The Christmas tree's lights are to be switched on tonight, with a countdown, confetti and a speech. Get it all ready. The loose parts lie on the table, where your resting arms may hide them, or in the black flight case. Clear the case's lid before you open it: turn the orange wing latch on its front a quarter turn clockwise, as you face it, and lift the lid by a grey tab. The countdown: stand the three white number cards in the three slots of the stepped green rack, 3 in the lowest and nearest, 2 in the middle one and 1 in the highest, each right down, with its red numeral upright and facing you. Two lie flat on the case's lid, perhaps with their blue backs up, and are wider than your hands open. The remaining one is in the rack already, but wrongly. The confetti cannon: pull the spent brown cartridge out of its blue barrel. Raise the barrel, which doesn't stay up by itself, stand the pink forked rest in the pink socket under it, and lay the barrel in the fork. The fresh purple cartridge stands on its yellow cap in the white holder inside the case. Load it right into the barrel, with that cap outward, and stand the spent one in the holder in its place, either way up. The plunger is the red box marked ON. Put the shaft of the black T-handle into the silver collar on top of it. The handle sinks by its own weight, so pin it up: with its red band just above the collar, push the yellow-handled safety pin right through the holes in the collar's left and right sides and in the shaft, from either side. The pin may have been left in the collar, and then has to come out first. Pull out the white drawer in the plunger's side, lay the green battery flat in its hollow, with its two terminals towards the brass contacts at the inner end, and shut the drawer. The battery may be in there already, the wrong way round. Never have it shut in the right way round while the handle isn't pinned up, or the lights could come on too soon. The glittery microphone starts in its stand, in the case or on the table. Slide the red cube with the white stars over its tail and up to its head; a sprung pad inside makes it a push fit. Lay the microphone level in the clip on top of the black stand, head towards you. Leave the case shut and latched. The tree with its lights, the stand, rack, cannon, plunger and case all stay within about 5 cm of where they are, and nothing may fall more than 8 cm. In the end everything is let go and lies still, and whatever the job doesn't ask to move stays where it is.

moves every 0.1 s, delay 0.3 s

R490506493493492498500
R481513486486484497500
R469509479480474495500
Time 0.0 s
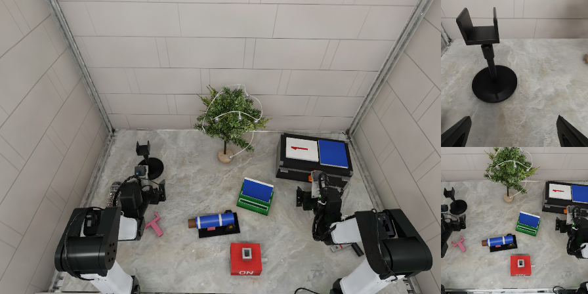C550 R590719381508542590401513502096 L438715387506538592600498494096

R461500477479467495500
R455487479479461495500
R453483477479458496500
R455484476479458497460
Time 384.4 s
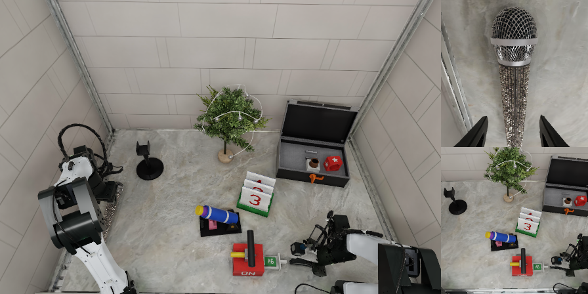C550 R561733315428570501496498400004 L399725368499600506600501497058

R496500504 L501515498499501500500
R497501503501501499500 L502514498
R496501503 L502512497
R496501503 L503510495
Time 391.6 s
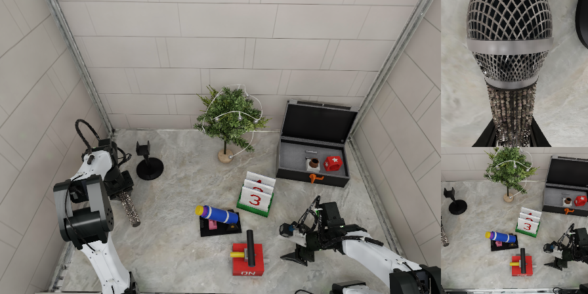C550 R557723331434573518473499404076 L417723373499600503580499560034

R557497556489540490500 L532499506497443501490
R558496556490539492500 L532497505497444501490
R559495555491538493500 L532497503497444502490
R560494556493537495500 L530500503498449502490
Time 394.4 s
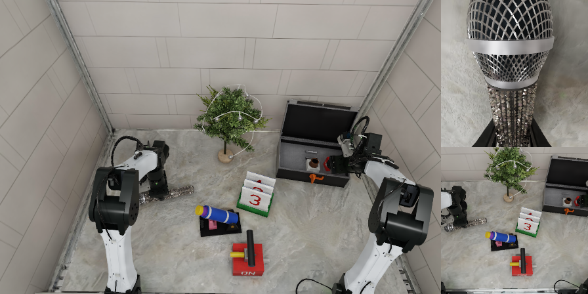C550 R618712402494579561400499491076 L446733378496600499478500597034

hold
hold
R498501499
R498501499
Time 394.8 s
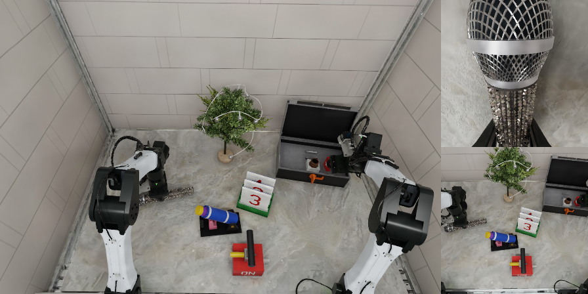C550 R618712403494579561400499491076 L446733378495600498478501597034

R498501499 L500500501501500499524
L501500501501500499524
L501500501500500499519
hold
hold
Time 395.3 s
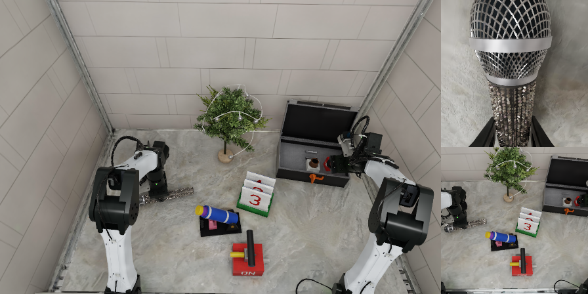C550 R618712403494579561400499491076 L446733377495600498478501597057

hold
hold
hold
hold
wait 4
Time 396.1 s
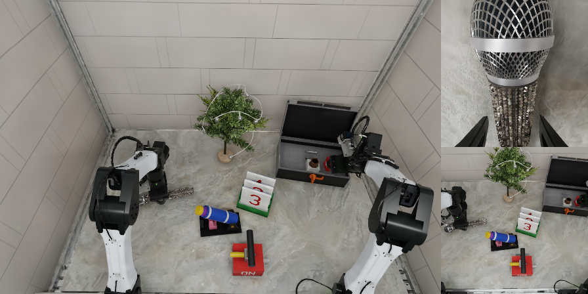C550 R618712403494579561400499491076 L446734377496600498478501597057

hold
hold
hold
hold
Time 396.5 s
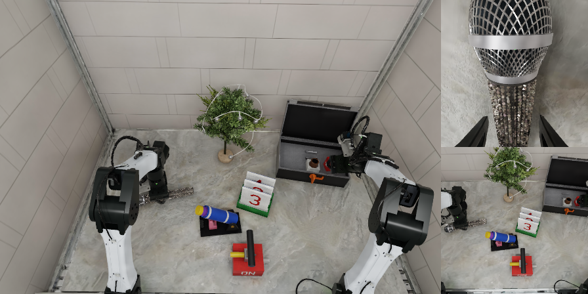C550 R618712403494579561400499491076 L446733378496600498478501597057

L500489495498501501500
L500477491497501501500
L498465492497507500514
L497456493499513499514
L491460491500527496508
L485466487501539494500
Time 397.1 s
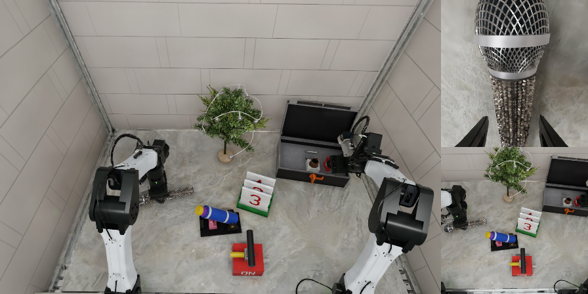C550 R618712403494579561400499491076 L446730377496600496478503598063

L479476485502546493500
L479484485502550493500
L483489484503552493500
L486491486505553493500
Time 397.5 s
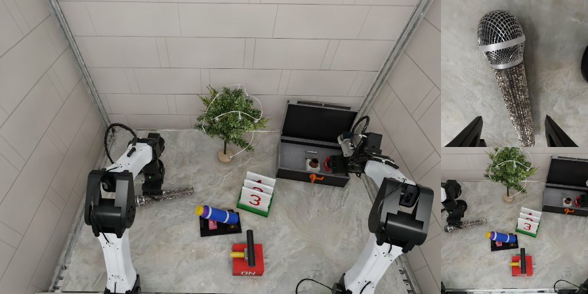C550 R618712403494579561400499491076 L442721376500600497507503600070

L487490488507553492500
L488489491510552492500
L489489494512552493500
L490490496513552493500
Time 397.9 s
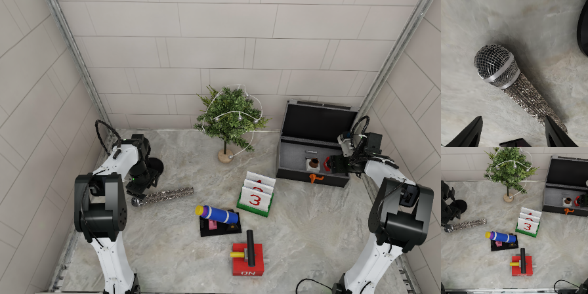C550 R618712403494579561400499491076 L437721373506600495546501589070

L491490499515552493500
L491490500516552494500
L492490500517552494500
L493490500519551494500
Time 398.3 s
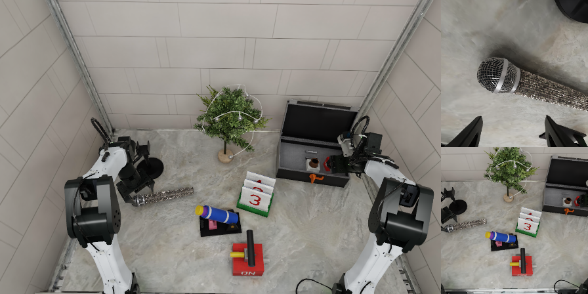C550 R618712403494579561400499491076 L431720370514599497584490553070

L493490501520551494500
L493490501520551494500
L494490502521551495500
L495491503522551495500
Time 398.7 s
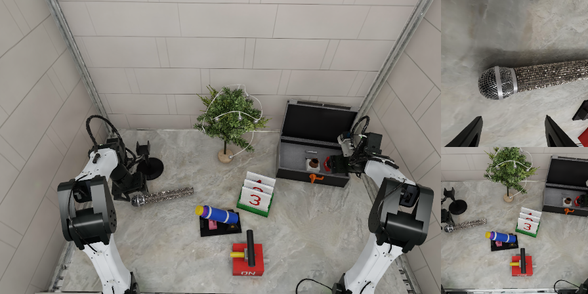C550 R618712403494579561400499491076 L428720370521598500597479508070

L495492503522550495500
L495493503522550495500
L495495504523549495500
L495497505523549495500
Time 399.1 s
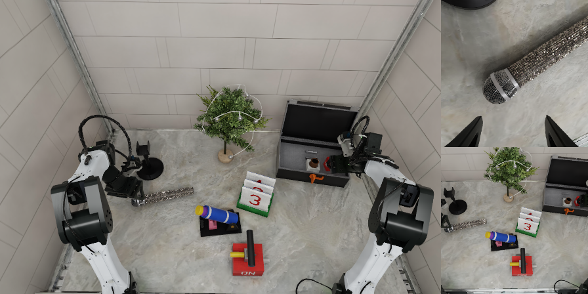C550 R618712403494579561400499491076 L425719370528596504589476461070

L495501507523547495500
L495503508523546495500
L497505509522540496500
L498506510521534496500
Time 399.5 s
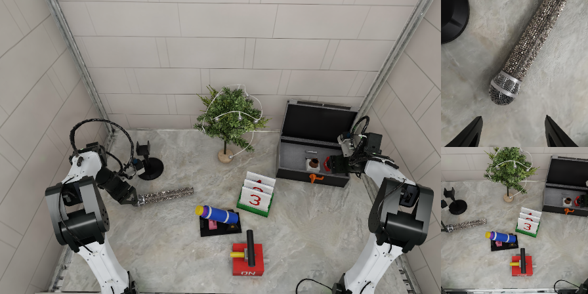C550 R618712402494579561400499491076 L422719371535593507561483423070

L503509509516524496500
L506512509512516496500
L506509507508510497500
L506505504505506497500
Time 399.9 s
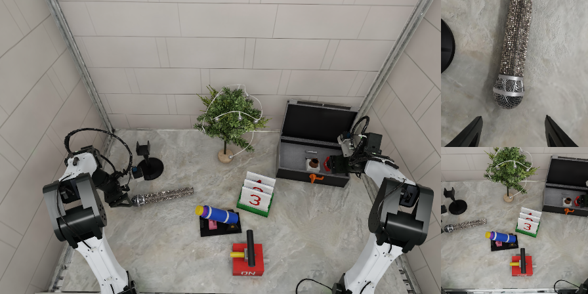C550 R618712402494579561400499491076 L420722372541591508531495405070

L506502502504503497500
L506501502503502497500
L506501502503501497500
L506501501503501497500
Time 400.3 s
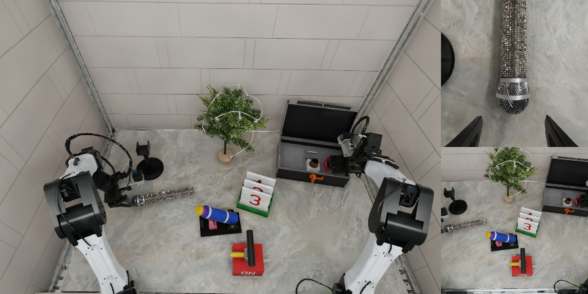C550 R618712402494579561400499491076 L420723373542590509524499403070

L504501501502501497500
L503499501
L502498502
L501499501
